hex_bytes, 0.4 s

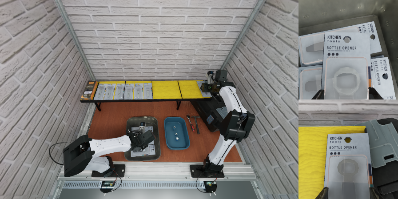R 429 656 643, -3 74 67, 100 1 4, 52. L -42 815 315, 7 84 53, 99 1 -16, 50. Camera 886, 1 78 63, 100 -1 0

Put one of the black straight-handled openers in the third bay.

8067FA80280080080073C7B97FB8AA88581375C755
